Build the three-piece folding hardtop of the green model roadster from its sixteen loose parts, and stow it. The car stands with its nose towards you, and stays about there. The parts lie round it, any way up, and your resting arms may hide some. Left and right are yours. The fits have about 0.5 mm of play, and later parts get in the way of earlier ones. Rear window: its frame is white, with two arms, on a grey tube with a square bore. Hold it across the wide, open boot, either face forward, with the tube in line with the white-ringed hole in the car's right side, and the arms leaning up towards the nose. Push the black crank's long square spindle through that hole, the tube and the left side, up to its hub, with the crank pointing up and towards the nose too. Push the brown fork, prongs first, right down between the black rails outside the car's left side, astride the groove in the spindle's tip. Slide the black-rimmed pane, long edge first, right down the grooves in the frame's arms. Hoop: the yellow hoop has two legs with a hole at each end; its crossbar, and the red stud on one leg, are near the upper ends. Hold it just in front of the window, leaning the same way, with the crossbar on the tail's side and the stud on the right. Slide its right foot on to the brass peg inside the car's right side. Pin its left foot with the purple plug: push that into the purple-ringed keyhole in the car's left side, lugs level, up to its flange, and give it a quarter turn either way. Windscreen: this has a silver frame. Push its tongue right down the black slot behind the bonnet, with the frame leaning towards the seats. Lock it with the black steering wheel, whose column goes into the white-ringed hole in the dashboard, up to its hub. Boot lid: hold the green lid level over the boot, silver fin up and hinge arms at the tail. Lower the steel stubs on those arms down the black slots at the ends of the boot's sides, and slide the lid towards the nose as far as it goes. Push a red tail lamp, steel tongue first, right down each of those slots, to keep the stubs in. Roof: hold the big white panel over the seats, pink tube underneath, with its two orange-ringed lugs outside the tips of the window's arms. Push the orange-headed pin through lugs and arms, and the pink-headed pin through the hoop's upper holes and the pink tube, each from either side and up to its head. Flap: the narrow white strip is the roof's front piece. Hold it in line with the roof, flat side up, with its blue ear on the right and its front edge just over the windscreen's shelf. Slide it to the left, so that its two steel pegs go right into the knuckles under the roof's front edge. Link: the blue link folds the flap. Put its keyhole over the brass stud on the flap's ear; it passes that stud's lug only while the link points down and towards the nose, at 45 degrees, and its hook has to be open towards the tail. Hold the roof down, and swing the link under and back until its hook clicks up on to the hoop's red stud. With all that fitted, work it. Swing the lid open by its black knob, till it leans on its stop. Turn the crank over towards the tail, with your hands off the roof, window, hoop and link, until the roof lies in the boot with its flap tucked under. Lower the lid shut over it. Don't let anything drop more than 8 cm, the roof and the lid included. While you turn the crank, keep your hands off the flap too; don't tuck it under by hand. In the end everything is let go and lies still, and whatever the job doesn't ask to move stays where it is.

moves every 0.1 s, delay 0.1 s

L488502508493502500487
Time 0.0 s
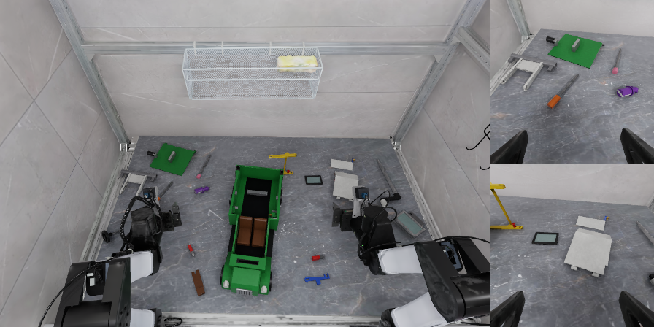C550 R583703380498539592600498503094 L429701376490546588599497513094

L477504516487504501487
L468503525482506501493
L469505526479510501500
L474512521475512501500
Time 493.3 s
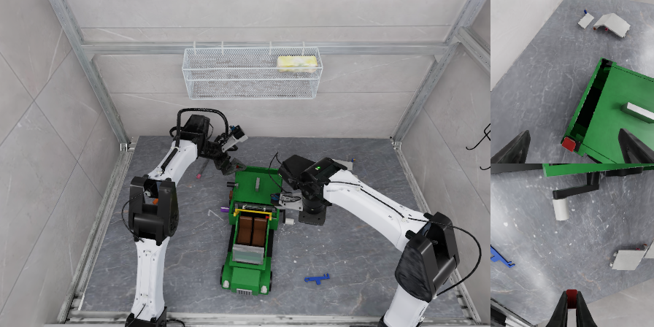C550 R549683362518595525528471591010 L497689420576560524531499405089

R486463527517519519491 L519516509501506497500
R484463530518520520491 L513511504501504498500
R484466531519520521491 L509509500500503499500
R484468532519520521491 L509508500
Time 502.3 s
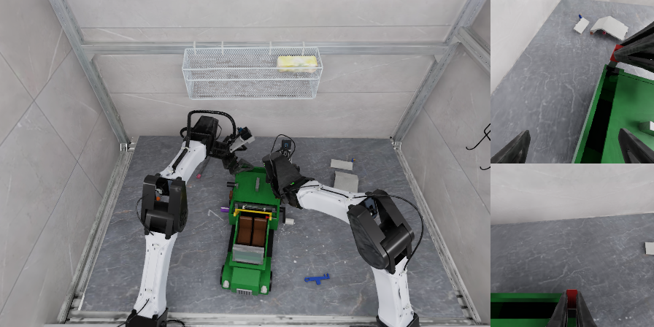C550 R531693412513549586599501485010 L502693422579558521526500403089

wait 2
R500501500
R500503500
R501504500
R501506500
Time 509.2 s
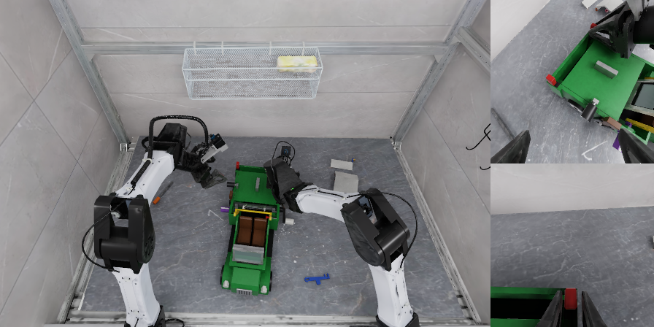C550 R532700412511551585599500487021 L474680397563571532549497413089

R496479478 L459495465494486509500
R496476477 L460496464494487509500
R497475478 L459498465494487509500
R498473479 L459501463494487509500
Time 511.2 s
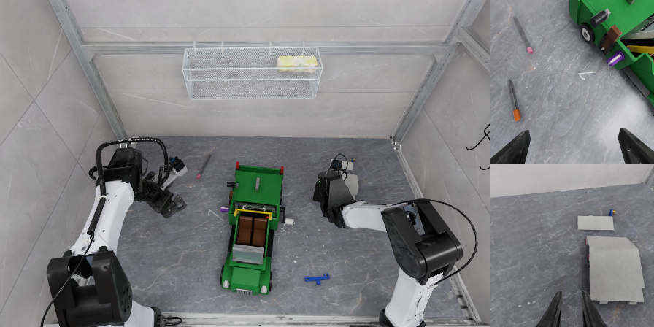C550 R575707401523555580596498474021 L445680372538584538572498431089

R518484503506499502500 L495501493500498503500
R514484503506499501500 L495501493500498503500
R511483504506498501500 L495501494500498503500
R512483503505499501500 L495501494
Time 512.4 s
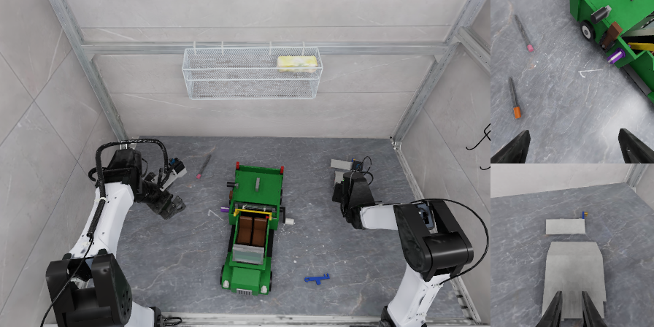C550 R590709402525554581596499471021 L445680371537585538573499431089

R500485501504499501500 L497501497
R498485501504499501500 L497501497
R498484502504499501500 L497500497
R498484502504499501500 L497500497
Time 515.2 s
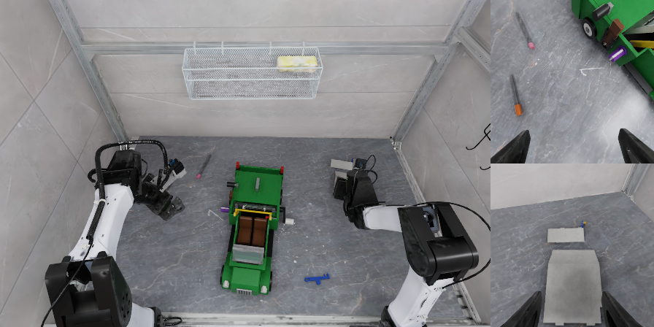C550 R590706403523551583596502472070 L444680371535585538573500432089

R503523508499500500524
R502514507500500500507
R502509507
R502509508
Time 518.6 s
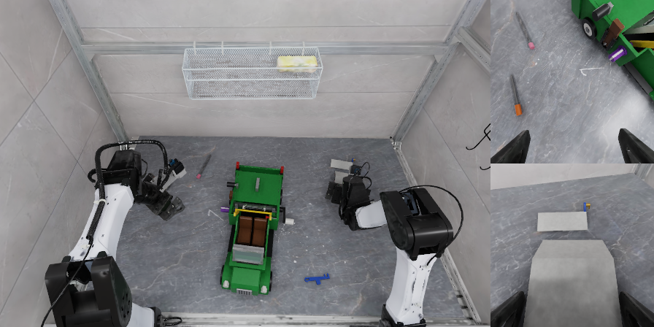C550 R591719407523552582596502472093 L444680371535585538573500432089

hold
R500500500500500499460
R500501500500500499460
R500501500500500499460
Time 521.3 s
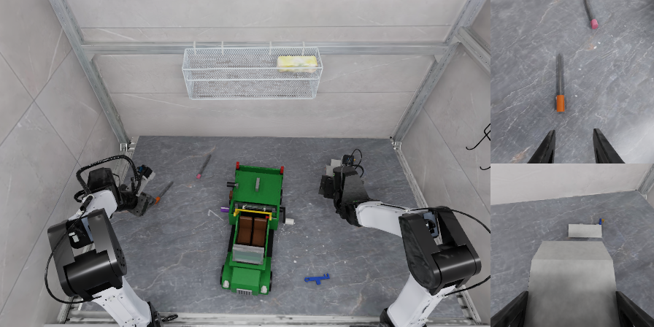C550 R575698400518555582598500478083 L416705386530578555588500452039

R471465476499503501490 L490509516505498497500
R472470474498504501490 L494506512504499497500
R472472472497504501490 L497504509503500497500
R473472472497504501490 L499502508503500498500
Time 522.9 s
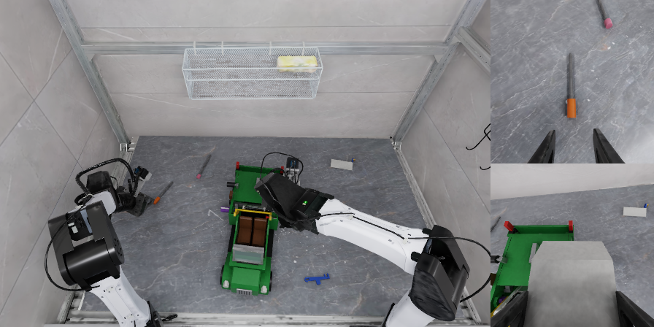C550 R525675372508564577599504486083 L414708389531575558589499454039

R477493470497504496490 L498497503
R478495471498504496490 L498497502
R481496472498504496490 L498497502
R491497479499504495490 L498497502
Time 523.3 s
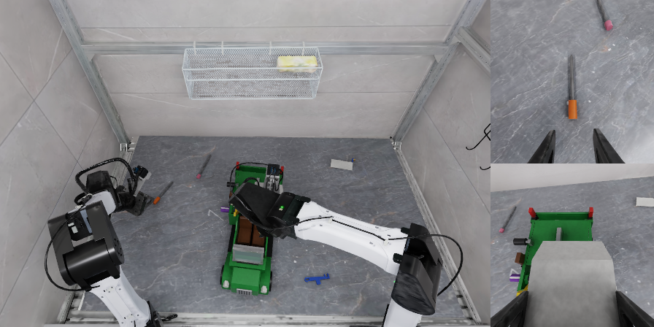C550 R512674364506567574599505487083 L414708389531575558589499454039

R495497482500504495490 L499498502
R499497485500504495490 L499498502
R497496486501503495490 L499498502
R497496486501502495490 L499498502
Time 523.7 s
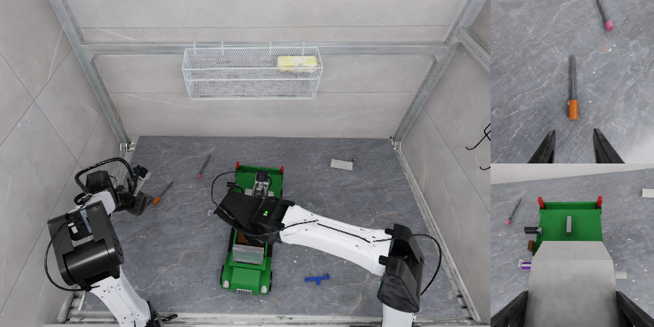C550 R506674360507569572599505486083 L414707390531575559589499454039

R500496488501502495490 L499498501
R502497490502503495490
R503498492502503495490
R503499492502502495490
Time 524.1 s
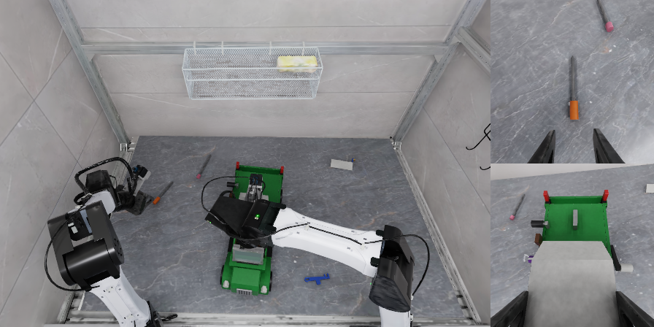C550 R503675358507569572599504486083 L414707390531575559589500454039

R503498492502502495490
R503497492502502495490
R504496493503502496490
R507495495503502496490
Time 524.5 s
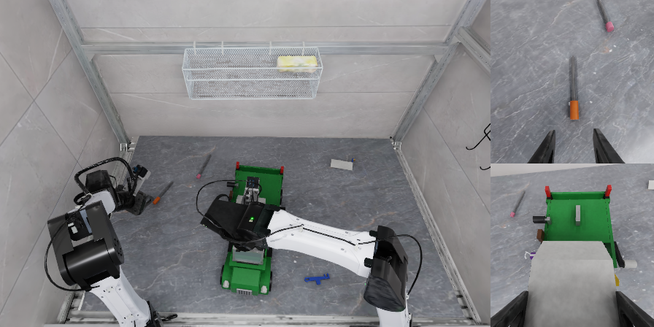C550 R501677356507570571599504486083 L414707390531575559589500454039

R509495496503502495490
R509495497503502495490
R509495497503501495490
R509495496503501495490
R509495497503501495490
R509495497503501495490
R509495497503501495490
R509495497503501495490
R509495497503501495490
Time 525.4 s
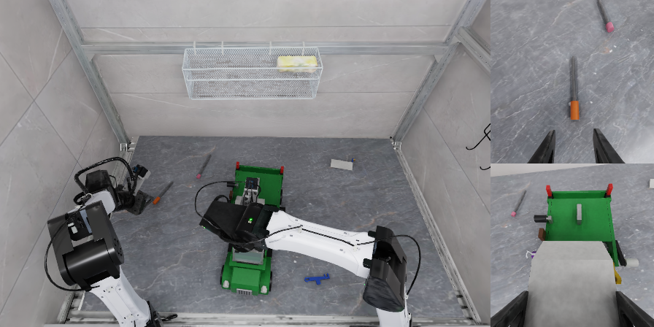C550 R501676356507570572599505486084 L414707390531575559589500454039

R509495496502501495490
R508496497501501496490
R506497498
R504497499
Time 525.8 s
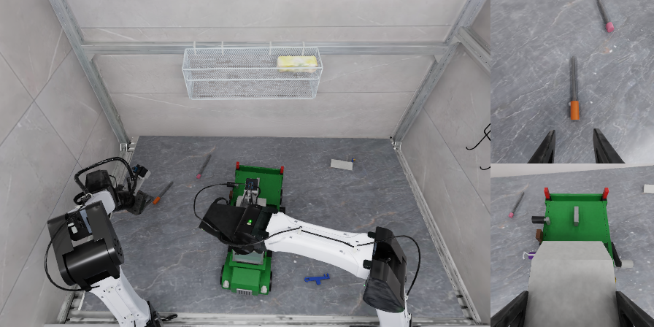C550 R503676355510568573599501486084 L414707390531575559589500454039

R503497499
R502497499
R502497500
R502497500
R502497500
R502497500
R502497499
R501497499
R501497500
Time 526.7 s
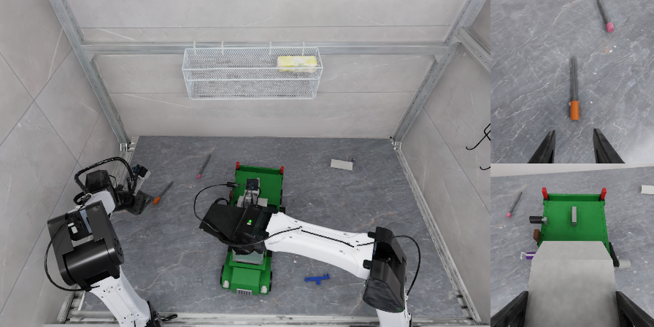C550 R503676355511568573599501485084 L414707390531575559589500454039

R500497500
R500497500
R500497500
R500497500 L502509503
R500497500 L504517506501500499500
R500497500 L506525508
R500497500 L507530507501499499500
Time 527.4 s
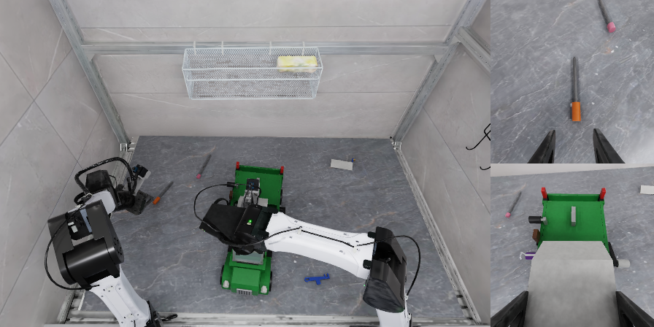C550 R503676355511568572599500485084 L413709392531574560589500454039

R500497500 L507526504
R500497500 L508523503
R499497500 L507519504
R499497500 L507519503
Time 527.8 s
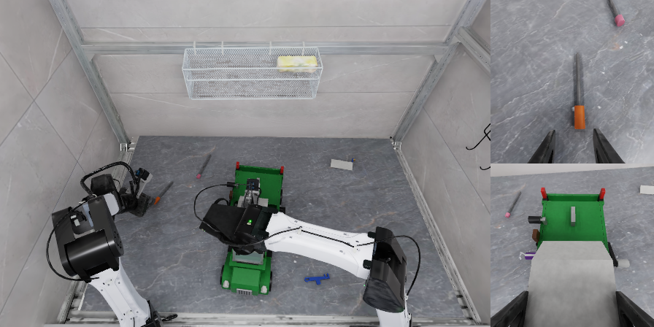C550 R503676355511568572599500485084 L413714393530573561589500455039

R499497500 L508518500
R499497500 L508517499
R499497500 L508518499
R499498500 L508519499
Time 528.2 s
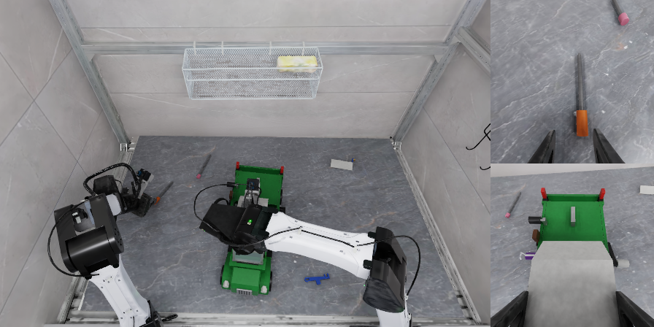C550 R503676355511568573599501485084 L413716394530572562589501455039

L508521498
L508519497
L507515497
L506513497
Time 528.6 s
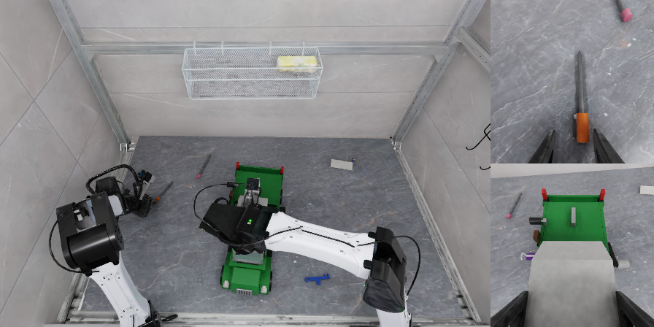C550 R503675355511568573599501485084 L414719395531572562589501455039

L506512497
L507512496
L507512496
L507512496
L507512496
L507512495
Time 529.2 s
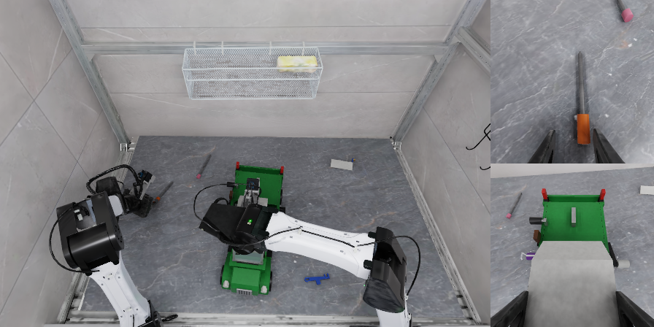C550 R503675355511568573599501485084 L414719395531572562589501455039

L505511496
L501507497
L499504499
L499503499
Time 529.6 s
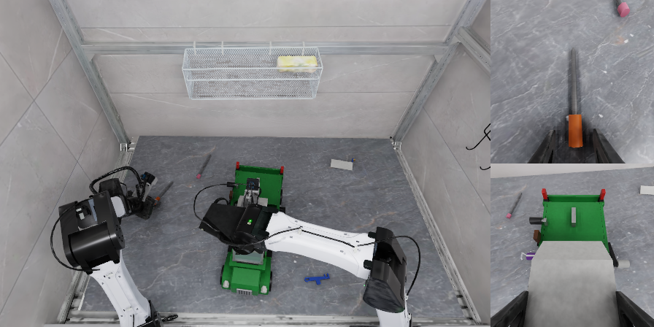C550 R503675355511568573599501485084 L416721394532573561589499454039

L499503499
L499503499
L499503499
L499503499
L499503499
L499503499
L500503499
L500503498
L500502499
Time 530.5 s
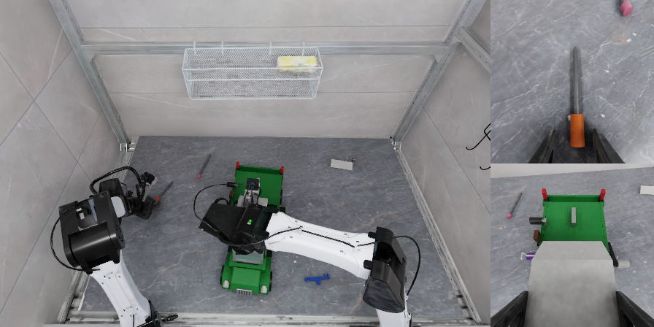C550 R503675355511568573599501485084 L415721394531573561589500455039

hold
hold
hold
L500501499500500500461
L500500500500500500461
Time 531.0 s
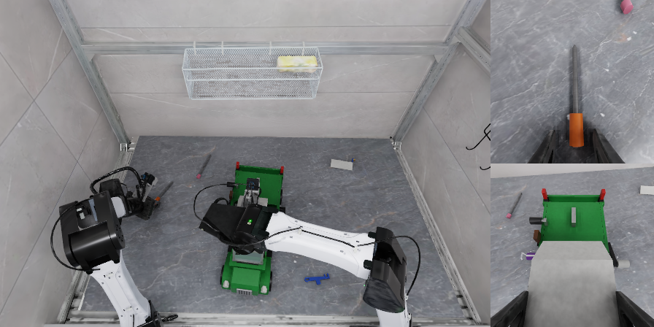C550 R503675355511568573599501485084 L415722394531574560589500455017

L500500500500500500483
L500500500500500500488
L500500500500500500488
L500500500500500500488
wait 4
L500489500
L500478499
L500467499
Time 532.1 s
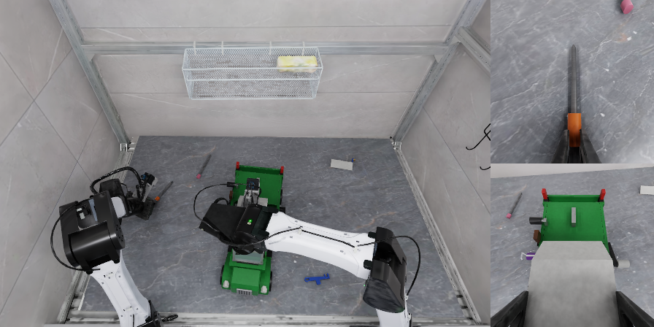C550 R503675355511568573599501485084 L415722394531574560589499455012

L500456500
L510449500503508501490
L520447497505516501490
L531454491504523500490
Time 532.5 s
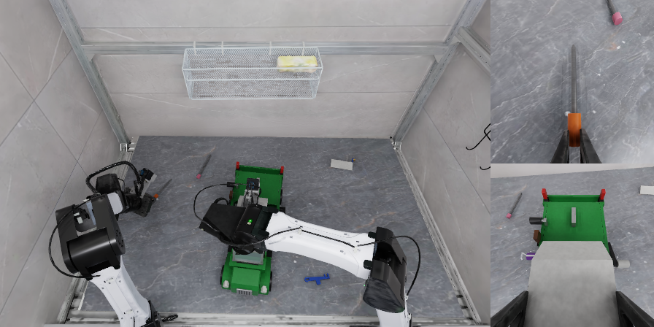C550 R503675355511568573599501485084 L417713393532575558588499452012

L538459486504527499490
L541463484504529499490
L541463483505530498490
L541462484506531498490
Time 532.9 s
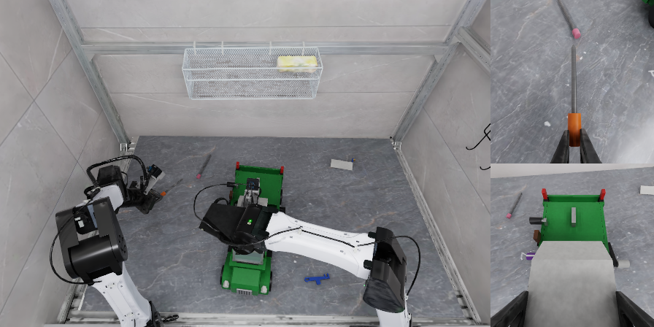C550 R503675355511568573599501485084 L427706390545575548574499432012

L540462484506531498490
L541464483506530497490
L542467481506530497490
L541471480505530496490
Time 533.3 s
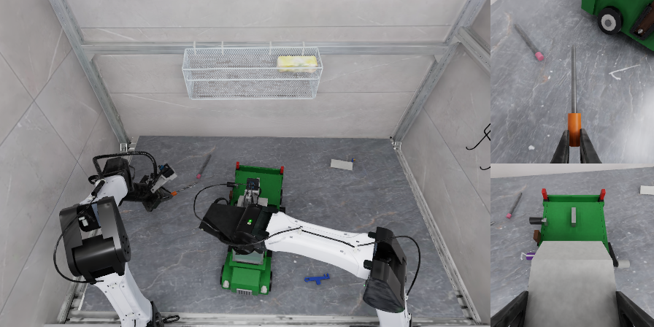C550 R503675355511568573599501485084 L438700387557574536552502415012

L540473479505530496490
L539476480504529496490
L540482479502529495490
L538487479501528495490
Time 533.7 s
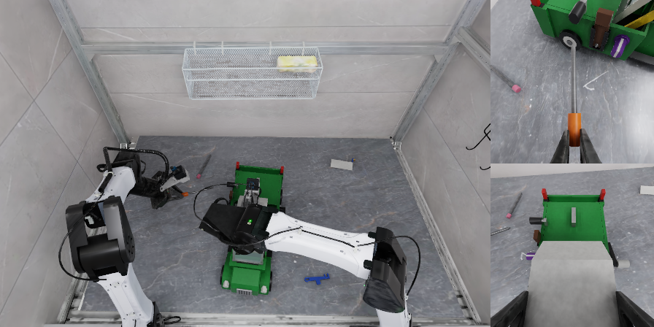C550 R503675355511568573599501485084 L449695384564574522526507404012

L533488480500525495490
L527488481500521495490
L518487485500514495490
L516488487500511495490
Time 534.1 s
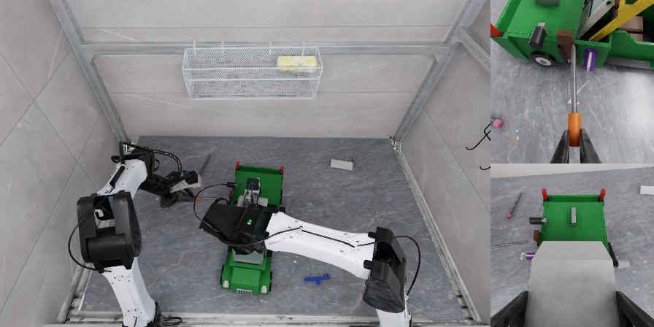C550 R503675355511568573599501485084 L458695381567574508505507400012

L515489489500510494490
L516489491500510494490
L516489491499509495490
L512489492499507495490
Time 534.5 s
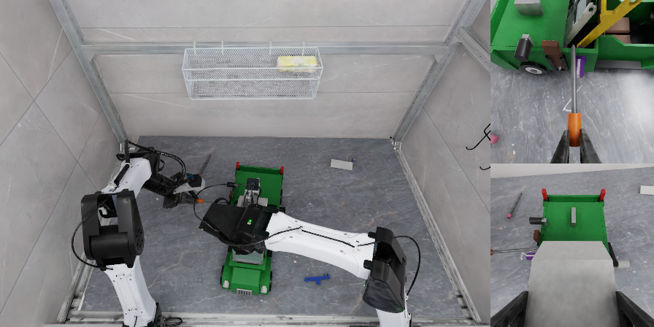C550 R503675355511568573599501485084 L461695379568574503496508400012

L511489492499506495490
L511491492499506495490
L512493492499507495490
L511492493498506495490
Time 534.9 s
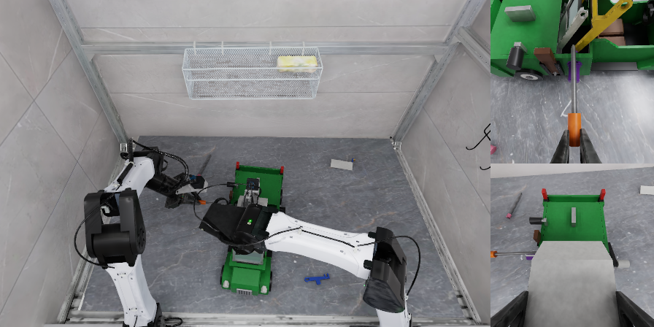C550 R503675355511568573599501485083 L463696378568573500491508401012

L508490494498504495490
L506489495499502495490
L505488494499502495490
L505488495499501495490
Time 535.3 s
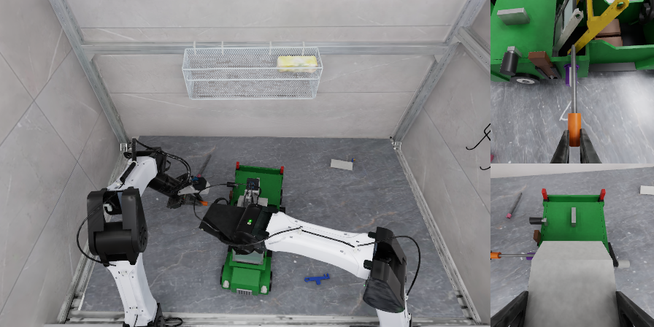C550 R503675355511568573599501485083 L464696378568573499489508401012

L505488494498501495490
L505488494498501495490
L505488495498501495490
L505488494498501495490
L505488495498501495490
L505488495498501495490
L505488495498501495490
L505488495498501495490
L505488495498501495490
L505490495499501496490
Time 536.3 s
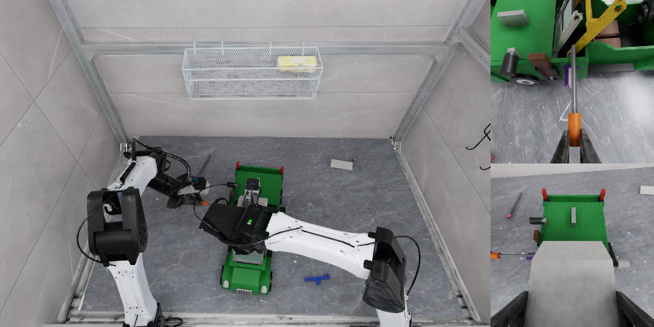C550 R503675355511568573599501485083 L464695378569573498488508401012

L503493496499501497490
L502496497
L501496498
L501497499
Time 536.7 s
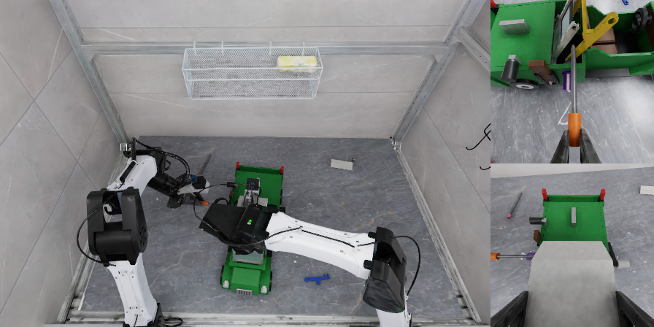C550 R503675355511568573599501485083 L465694377570571496488507401012

L501497500
L501497500
L501497500
L501497500
L501497500
L500498500
L500498500
L500498500
R501504501 L500498500
R502509502
R502508502
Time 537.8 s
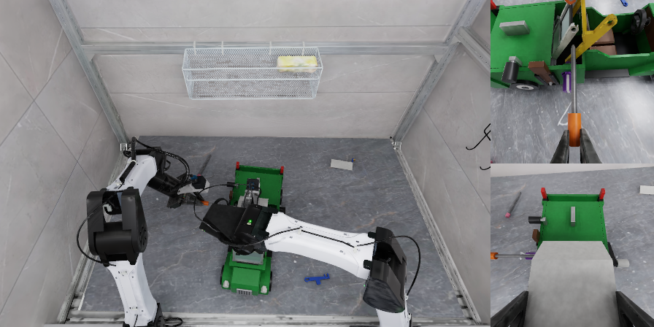C550 R504677355512568572599499485083 L465694377570571496488507401012

R499505503
R498503504501501503490
R498504504501501503490
R499505503
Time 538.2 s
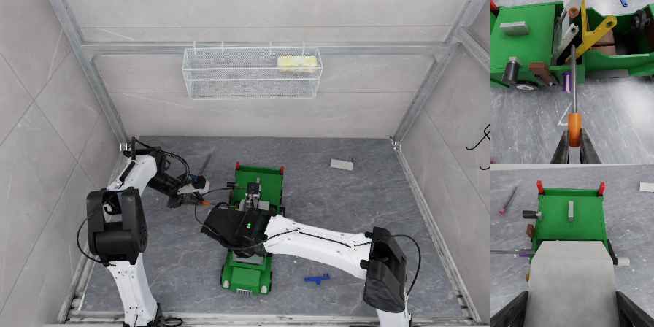C550 R504680355512568572599498485083 L465694377571571496488507401012

R499505504
R499506504
R498503504
R498500504
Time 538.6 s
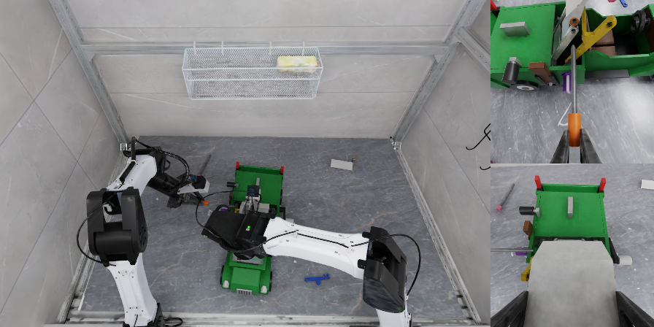C550 R505683355513568572599498485083 L465694377571571496488507401012

R498497504501501503490
R499497504
R499498504
R499498504
R499498504
R500498503
R500498503
R500498503
R500497504
R500498503
R500498503
R500498503
R500497504
R500497504
R499497503
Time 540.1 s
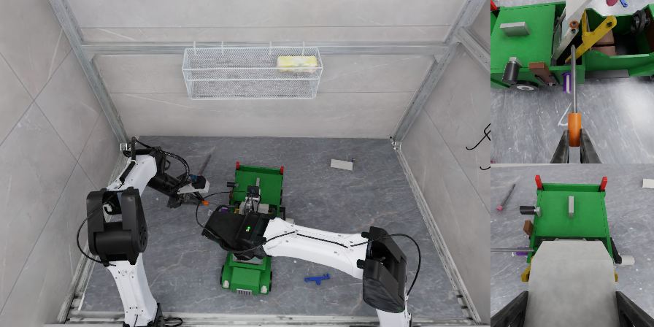C550 R504683355512568572599499485083 L465694377571571496488507401012

R499497502
R499497502
R500497503
R500498503
R500498503
R499497502
R499498502
R500498502
R500498503
R499498502
R498499501501500502490
R498499501
R498499501
R498498501
R499497501
R499498501
